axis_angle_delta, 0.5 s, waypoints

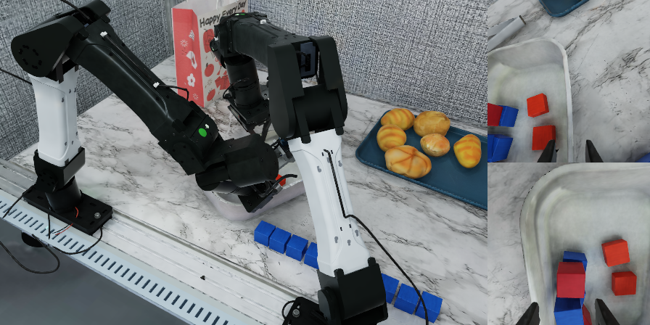R 311 27 111, 18 -10 -98, -53 -85 -1, 43. L 190 -77 97, 75 -24 -62, -49 -83 -27, 25. Camera -366 -326 658, 67 38 -64, 49 -87 0

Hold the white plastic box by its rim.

right position: -0.1 0.0 -0.1; rotation: -0.56 0.72 -0.41 0.4
left position: 0.2 0.3 -2.2; rotation: 0.98 0.16 -0.11 0.1; gripper: 2.0
